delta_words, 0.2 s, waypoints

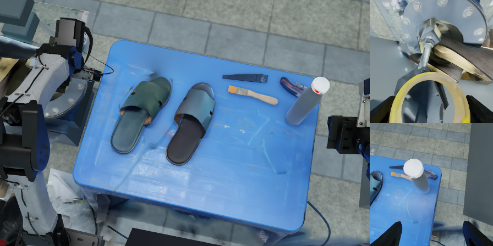R 342 789 251, 1 78 62, 100 0 -2, 78. L -367 1007 481, -53 79 31, -20 23 -95, 92. Camera 1075, 0 95 30, 100 0 0

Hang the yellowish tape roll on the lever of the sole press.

R right 0 tipaway 0 open 1 L right 4 up 23 near 2 tipaway 0 open 1
